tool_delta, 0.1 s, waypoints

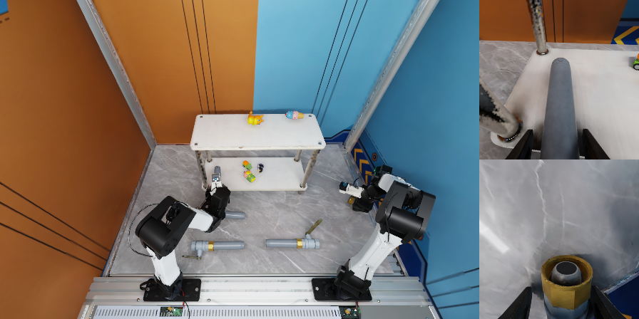R 542 872 466, 0 99 16, 55 -14 82, 61. L -111 813 525, -11 37 92, 99 3 11, 50. Camera 893, -1 76 65, 100 1 0

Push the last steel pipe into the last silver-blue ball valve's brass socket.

R503504501499500500501 L504503501499501499501
